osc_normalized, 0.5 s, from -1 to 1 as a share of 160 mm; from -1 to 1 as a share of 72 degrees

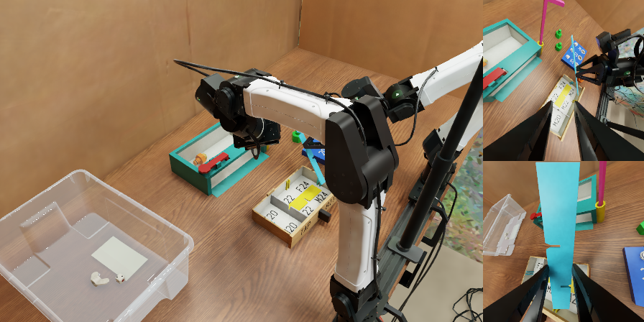R 295 -71 143, 69 38 -61, 10 -89 -44, 33. L 332 67 233, 2 -72 -70, -82 -41 40, 32. Camera -44 666 779, 46 -60 -66, -79 -61 0

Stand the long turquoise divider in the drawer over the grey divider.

[-0.052, 0.424, -0.028, 0.136, -0.063, -0.083, 0.41, 0.007, 0.006, 0.001, 0.003, -0.001, 0.004, 0.33]
